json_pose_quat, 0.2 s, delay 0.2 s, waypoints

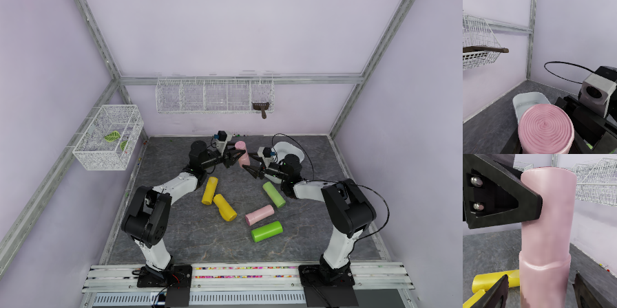R 402 -17 213, 41 91 1, 91 -41 6, 61. L 417 16 275, 43 -90 1, -90 -42 13, 39. Camera -118 58 896, 63 -1 -78, -1 -100 0
{"right": {"position": [0.402, -0.017, 0.213], "rotation": [0.368, -0.576, -0.401, -0.610], "gripper": 0.061}, "left": {"position": [0.417, 0.016, 0.275], "rotation": [0.417, 0.617, -0.338, 0.575], "gripper": 0.039}}

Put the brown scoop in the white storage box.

{"right": {"position": [0.422, -0.064, 0.242], "rotation": [0.317, -0.683, -0.291, -0.590], "gripper": 0.050}, "left": {"position": [0.459, 0.055, 0.330], "rotation": [0.323, 0.643, -0.261, 0.644], "gripper": 0.000}}
